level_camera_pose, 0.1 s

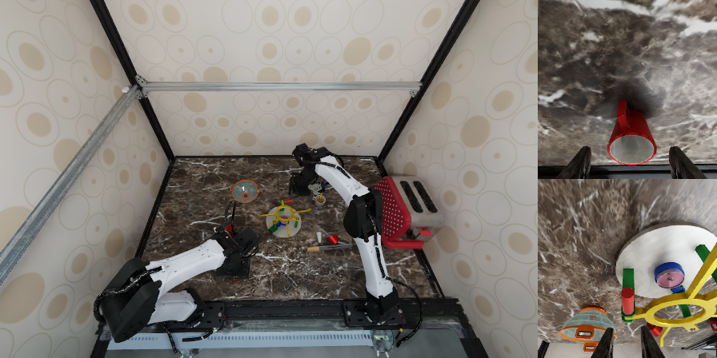R 107 768 539, -35 94 -3, 11 1 -99, 24. L -111 838 242, 0 100 0, 100 0 -3, 63. Camera 885, 1 77 63, 100 -1 0
R527692385465594497511501401024 L472710310500600500600500497063

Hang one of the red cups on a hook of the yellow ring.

L473712311501600501600499496064
